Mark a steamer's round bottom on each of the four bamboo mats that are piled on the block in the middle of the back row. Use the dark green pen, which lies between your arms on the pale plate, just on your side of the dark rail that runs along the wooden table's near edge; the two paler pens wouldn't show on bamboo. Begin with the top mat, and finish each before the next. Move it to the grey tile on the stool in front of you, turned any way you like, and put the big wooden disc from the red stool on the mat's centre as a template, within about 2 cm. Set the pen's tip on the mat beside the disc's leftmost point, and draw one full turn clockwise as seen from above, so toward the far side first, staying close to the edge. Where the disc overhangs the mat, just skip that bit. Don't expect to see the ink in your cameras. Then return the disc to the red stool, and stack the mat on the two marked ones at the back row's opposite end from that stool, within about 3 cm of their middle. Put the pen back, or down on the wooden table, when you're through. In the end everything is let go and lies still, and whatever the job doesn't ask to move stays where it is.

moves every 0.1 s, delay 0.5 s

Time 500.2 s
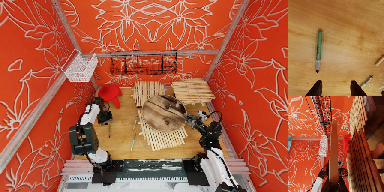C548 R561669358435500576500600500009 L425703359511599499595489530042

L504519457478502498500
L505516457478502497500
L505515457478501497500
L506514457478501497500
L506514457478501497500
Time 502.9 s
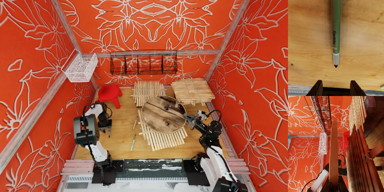C548 R562672359429502570499600496009 L423716347505596472598500519042

R496518490503489499492 L499508506
R498519492500494500492 L499506504502500500500
R499519493496497501492 L499505503501500500500
R499518493494499502492 L499505503501500500460
R500519494492500503492 L499505503501500500460
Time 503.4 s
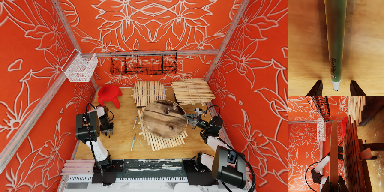C548 R562675359414499551500600501009 L423725346505596471598500519042

R500519495490501504492 L500505503501500500483
R500519496489502504492 L499502504501499500492
R500519496488502504492 L499502504501499500492
R500519497488502505492 L499502504501500500492
R501517498489502504492 L499498504
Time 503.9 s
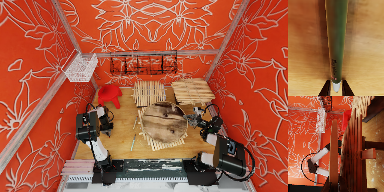C548 R561675358411498545503599510009 L423725346505595471598500519009

R501512500491502503492 L499494504
R502506502494501502492 L499482504
R501503501497501501492 L499471504
L499461505
L499455505503499500492
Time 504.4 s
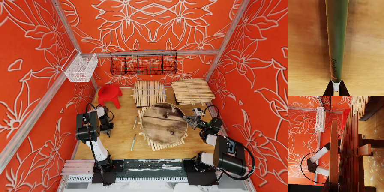C548 R561679357411499545502600506009 L423725346505595471598500519009

L500461502
R499499498 L501470500
R499499498 L501481498
R499499498 L500487500
R499499499 L500489503
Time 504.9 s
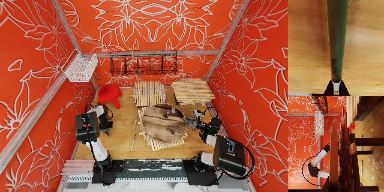C548 R561681358412500547500600499009 L423718347505595470598500519009

R499499499 L499490506504500501492
R499499499 L499490507504500501492
R499499499 L499490507505499501492
L499492506504499501492
L500495503
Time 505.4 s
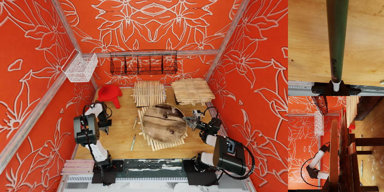C548 R561681358412500547500600499009 L423712345506595468598500519009

hold
hold
hold
hold
hold
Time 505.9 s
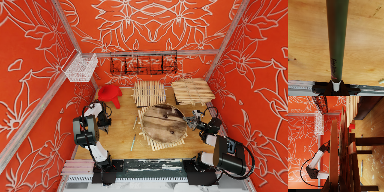C548 R561681357412500547500600500009 L423710347505596472598500519009

R500501500501500500492 L505497502504502500492
R500501500503500499492 L511493502508504500492
R500505500 L524484504519509499492
R500510499 L536479504527513499492
R500513500498500501492 L547474505535517496492
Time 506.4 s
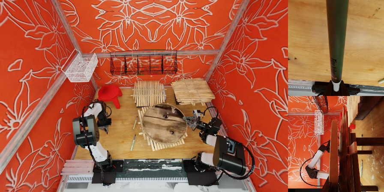C548 R561680357412500547500600501009 L423710347505596472598500520009

R500514500496500501492 L553471510540519493492
R500510500 L555470515543520490492
R500507499 L556469519544521488492
R500506499 L558466523544521486492
R500505499 L561462525544521484492
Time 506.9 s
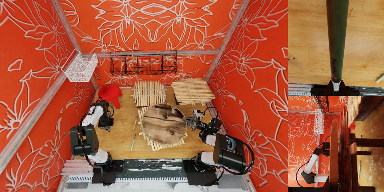C548 R561682357411499546501600503009 L432701346502600495600499506009

R500505499 L565456527545521481492
R500505499 L568450528546520478492
R500505499 L569444527546519476492
R500503500 L569438525545517474492
R500503500 L562437522541513474492
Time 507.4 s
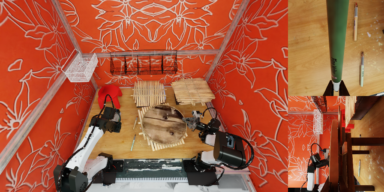C548 R561684357411500546500600501009 L453689345520588543596492473009

R500503500 L554438520537510475492
R500503500 L539452518529505478492
R500502500 L528465516524502482492
L518482513518500486492
L512493510514500489492
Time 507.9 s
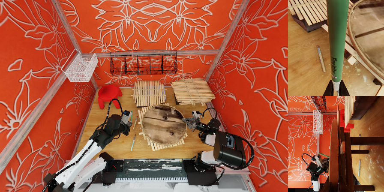C548 R561684357411500546500600500009 L477678348552556564581490443009

L508493508512500491492
L507488507512500491492
L507481507511500491492
L506480507510500492492
L506481506510500493492
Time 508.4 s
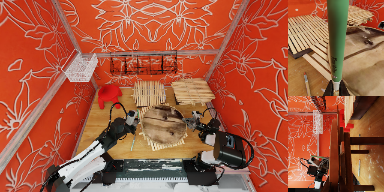C548 R561684357411500546500600500009 L486676351562537569577490437009

L505482505509500493492
L505483505509500494492
L505485504508500494492
L505485504508500495492
L504484504507500495492
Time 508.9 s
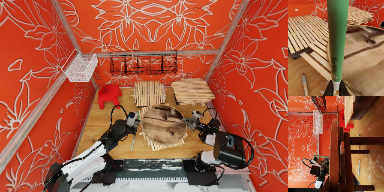C548 R561684357411500546500600500009 L487677351563534570577490436009

L503483504507500495492
L502486503505500496492
L501490502504500497492
L500495501
hold
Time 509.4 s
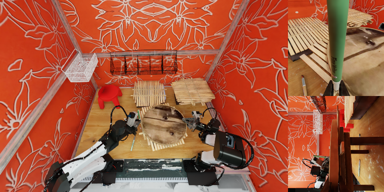C548 R561684357411500546500600500009 L488676352563531571576490436009

hold
hold
hold
L500502500
L501503500500500499492
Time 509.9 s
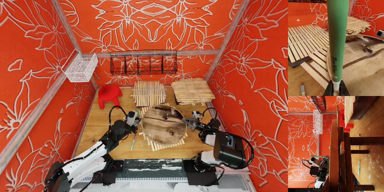C548 R561684357411500546500600500009 L488673353564524573576490436009

L501507501
L502511502
L503506506
L505499509501499499492
L505499514499498499492
L504502518497497500492
L506500526496496500492
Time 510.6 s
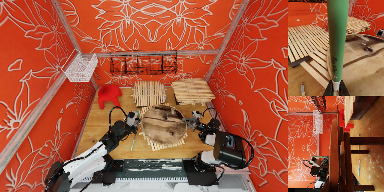C548 R561684357411500546500600500009 L488675353564525572576490436009

L509496531495495500492
L512499533493496502492
L514502533492497503492
L518504532491498503492
L521505530491500503492
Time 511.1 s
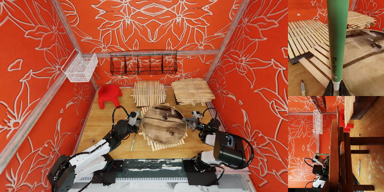C548 R561684357411500546500600500009 L489680358561529574578491439009

L525506526491502503492
L528507523492503504492
L531508520492505504492
L532509518492506504492
L536510514492507504492
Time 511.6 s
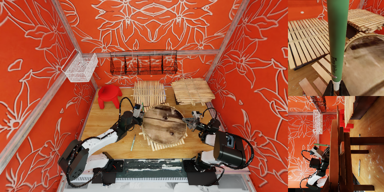C548 R561684357411500546500600500009 L495680372556535575582490443009

L537511512492507505492
L539512508493508505492
L541513504493509505492
L542514500494510505492
L543515498494510505492
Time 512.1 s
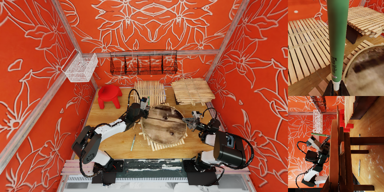C548 R561684357411500546500600500009 L506680383557540572581490442009

L544517495494511505492
L545518492494511506492
L545519488494512506492
L543520486494512507492
L542522483494512507492
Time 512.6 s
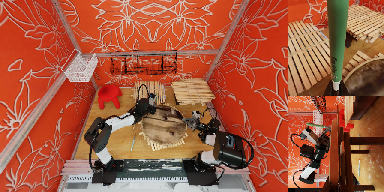C548 R561684357411500546500600500009 L520680389560542568577491437009

L542523479493512507492
L541524476494512508492
L538524475494512508492
L534521476495511508492
L531518476496510507492
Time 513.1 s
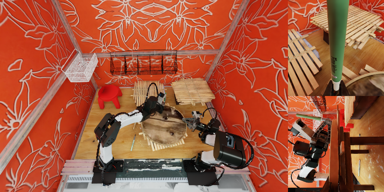C548 R561684357411500546500600500009 L536680389566542563571494430009

L522503483498506505492
L514487491500503502492
L506467497501500500492
L502451500502499498492
L501445498502500498492
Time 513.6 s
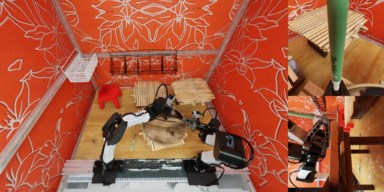C548 R561684357411500546500600500009 L551680383572542556562496422009

L499443494503501499492
L501459482501503501492
L504475470500505502492
L509486444500510504492
L512490424502515505492
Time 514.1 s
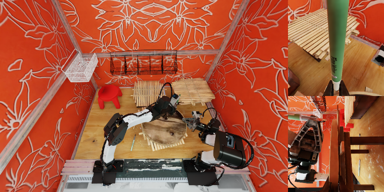C548 R561684357411500546500600500009 L555672382573541555561497421009

L512494409503519505492
L512494405505520504492
L510496415505519502492
L508497426506517500492
L505501450505512499492
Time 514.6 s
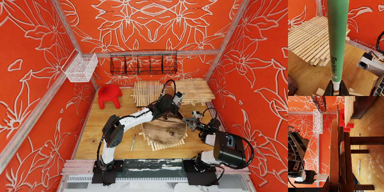C548 R561684357411500546500600500009 L559664369577541549553500415009

L504502467504508497492
L502505484503504496492
L500508493502502496492
L499505498501501496492
L500500499501501496492
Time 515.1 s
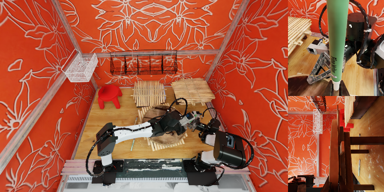C548 R561684357411500546500600500009 L564668334585545529529507404009

L502495499501500496492
L502492499501500496492
L501493499501500497492
L501495499
L500496499
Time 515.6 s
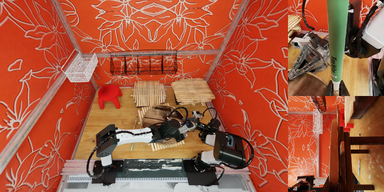C548 R561684357411500546500600500009 L564675331586544527526509404009

L500495499
L500496499
L500496499
L500496499
L500497499
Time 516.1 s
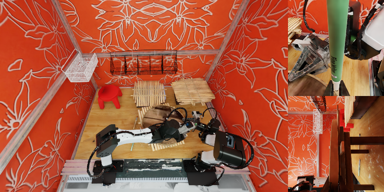C548 R561684357411500546500600500009 L564674331587542527526509404009

L500497499
L500497499
L500497499
L500497500
L499497500
L499497500
L500497500
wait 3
L502511501499500501492
L504521502498500503492
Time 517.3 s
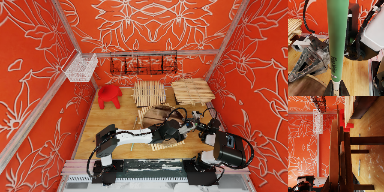C548 R561684357411500546500600500009 L564673331587541527526509404009

L503523502
L501527502499500503492
L496532497498501505492
L491535493498502507492
L486538487497503510492
L483537481497504511492
L478528477498505509492
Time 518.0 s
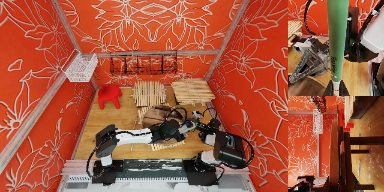C548 R561684357411500546500600500009 L565673331588539527526509404009

L473530473499505510492
L468530473499505510492
L466530475500505510492
L464529479500504510492
L463529481500504509492
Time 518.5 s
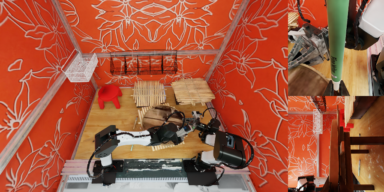C548 R561684357411500546500600500009 L560680327587543525524509403009

L461529484500503509492
L460530488500501508492
L459529491500500508492
L459529493500499507492
L458529498500498507492
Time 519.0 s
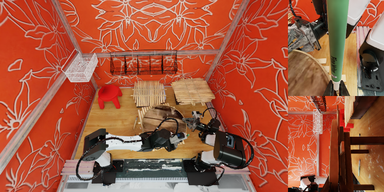C548 R561684357411500546500600500009 L550680317588542520517511402009

L458530502499496506492
L457532504499495507492
L456534505498495508492
L456535507497493508492
L457536508497493509492
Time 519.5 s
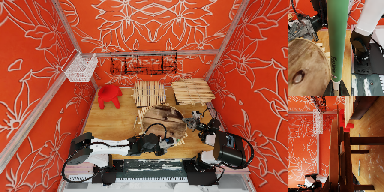C548 R561684357411500546500600500009 L535680311591538519516511402009

L458537513496491509492
L458537515495490510492
L459538517494488510492
L460537518493487510492
L462536522492486509492
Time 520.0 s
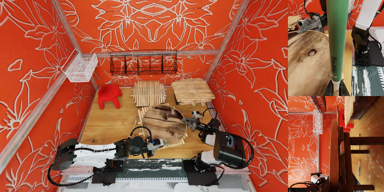C548 R561684357411500546500600500009 L520680312592531524521512403009

L464535524491485509492
L467533525490485508492
L470529525490485506492
L476517527491484503492
L480506529492485500492
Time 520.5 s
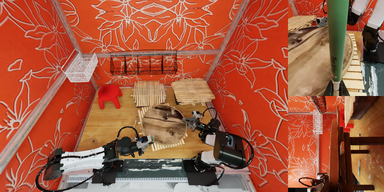C548 R561684357411500546500600500009 L506680318590525536535508407009

L484500531493485498492
L486494534494485496492
L491493534494487496492
L495492536495487496492
L498491537495489496492
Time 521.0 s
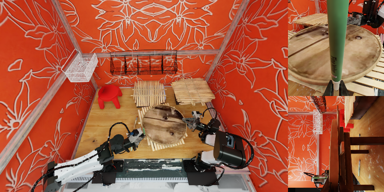C548 R561684357411500546500600500009 L495680329582523553554502416009

L500489537496490495492
L502487537497491495492
L505487535497493495492
L507487530497495496492
L508489526497497498492
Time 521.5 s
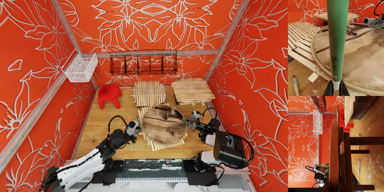C548 R561684357411500546500600500009 L489681343569527567571495429009

L506485518497499499492
L504480512498500500492
L495478508498498501492
L486484506496497503492
R500499500 L469506503486493509492
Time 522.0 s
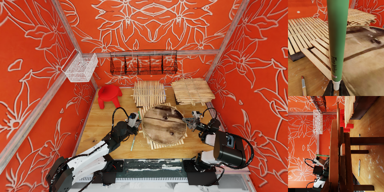C548 R561684357411500546500600500009 L488681355561531573578491439009

R500496500 L457524500478491515492
R500488500 L446543494467489520492
R500481501 L440558487459487522492
R500473501 L437566479452486522492
R501467502499499501492 L437569473447486520492
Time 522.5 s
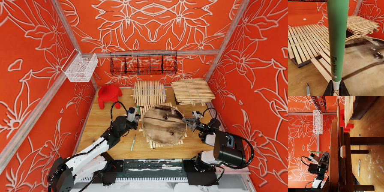C548 R561684357411500546500600500009 L484671360557529577582490444009

R501469504498499502492 L438567468444485517492
R501474503496499503492 L440562464444484514492
R501481503494499504492 L444555461444484511492
R501483502495499504492 L446549460444483509492
R501482503496499503492 L449543460445483506492
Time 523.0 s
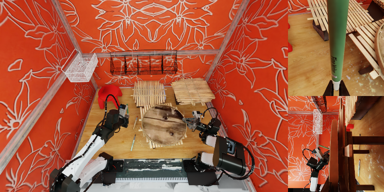C548 R561681356412501547503600504009 L460683361529567568595491469009

R501482503497499503492 L450539460447484504492
R501482503498499502492 L458534461453487502492
R501481503498499502492 L466529462459489500492
R501483502498499502492 L480525466469494499492
R500490500496499503492 L489522470476497498492
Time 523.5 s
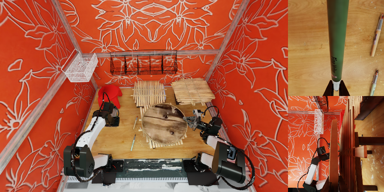C548 R561679356412501547502600502009 L437702356506598519600494502009

R499498499494499504492 L497517473482499498492
R500500500495500503492 L500515476484500498492
R500501501497500502492 L501511476486500498492
R500502500 L502510475486500498492
R500502500 L502508474486499498492
